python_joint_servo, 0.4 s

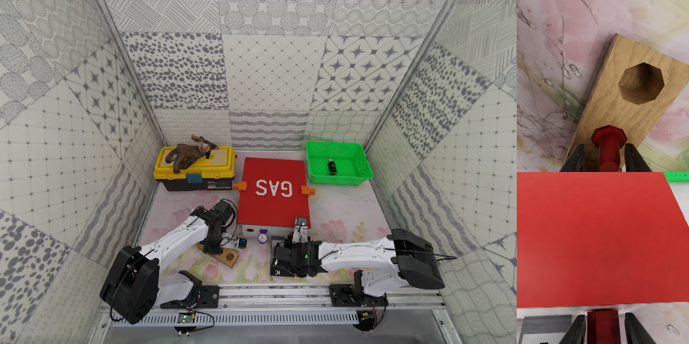R joints 77 85 46 -41 53 77, 188 -87 99, 79 -8 -61, -10 -100 0, 34. L joints -29 71 41 -58 -1 68, 161 218 57, 2 -1 -100, -99 13 -2, 34. Camera -132 80 886, 63 -2 -77, -1 -100 2
right.servo_j([1.347, 1.488, 0.805, -0.715, 0.917, 1.350])
right.gripper.move(0.034)
left.servo_j([-0.505, 1.240, 0.718, -1.018, -0.022, 1.191])
left.gripper.move(0.034)

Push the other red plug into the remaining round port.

right.servo_j([1.413, 1.466, 0.868, -0.879, 0.882, 1.439])
left.servo_j([-0.507, 1.240, 0.701, -1.017, -0.021, 1.197])
